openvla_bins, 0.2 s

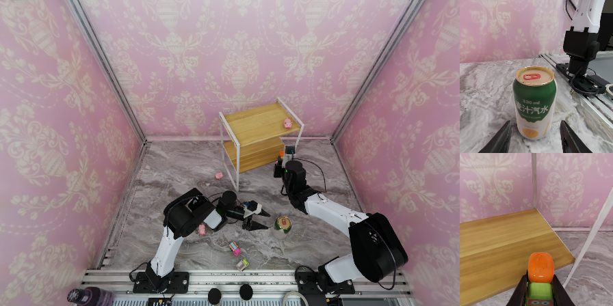R 231 26 879, 0 -57 82, 100 -1 -1, 27. L 149 282 829, 96 25 -11, -27 73 -62, 52. Camera 906, -1 -63 -77

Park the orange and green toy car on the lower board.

128 128 128 128 129 128 0 128 128 128 128 128 128 154
